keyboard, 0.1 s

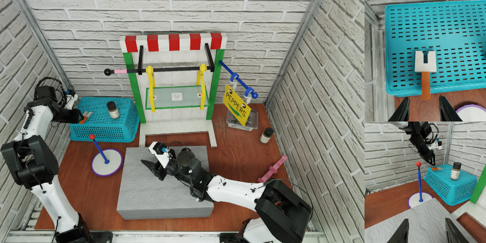R -121 668 365, -87 13 47, 47 0 88, 46. L -492 739 612, 10 83 54, 99 -4 -12, 37. Camera 903, 1 78 62, 100 -1 0

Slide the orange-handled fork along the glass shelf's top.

L> d1 f2 w3 z7
